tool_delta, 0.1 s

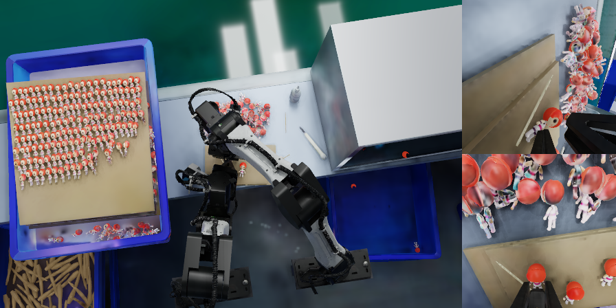R -3 1367 331, 3 100 3, 99 -3 -15, 14. L -7 1385 300, 15 59 79, 9 -81 58, 0. Camera 1413, 0 97 23, 100 0 0

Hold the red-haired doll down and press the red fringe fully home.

R501499506499499504499 L500493501503500500500
